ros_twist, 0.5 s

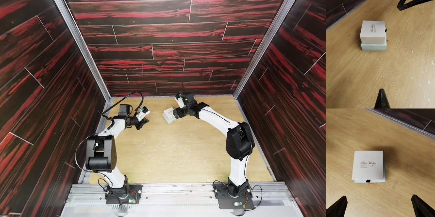R 464 -40 153, 57 31 -76, 48 -88 0, 93. L 396 183 134, 38 -71 -59, -88 -48 1, 0. Camera -112 61 892, 63 1 -78, -1 -100 -3

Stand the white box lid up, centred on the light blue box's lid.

finished: true
